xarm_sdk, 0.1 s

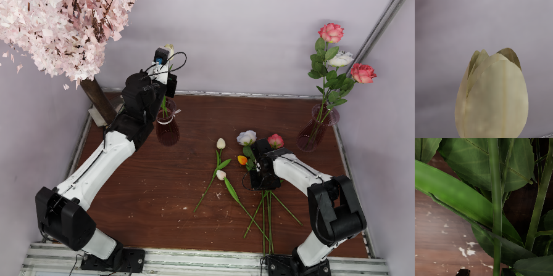R 275 -197 35, 3 0 -100, 7 -100 1, 21. L 486 143 437, 99 -16 2, -15 -96 -23, 2. Camera -91 4 959, 53 1 -85, 4 -100 1
right.set_servo_cartesian([274.5, -197.4, 35.4, 179.6, -1.9, 4.0])
right.set_gripper_position(193)
left.set_servo_cartesian([486.3, 143.2, 436.7, -85.2, -76.4, -103.7])
left.set_gripper_position(21)

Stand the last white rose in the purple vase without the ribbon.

right.set_servo_cartesian([275.7, -200.0, 19.4, 179.8, -2.3, 4.3])
right.set_gripper_position(201)
left.set_servo_cartesian([492.8, 151.9, 411.0, -80.4, -77.4, -105.4])
left.set_gripper_position(0)
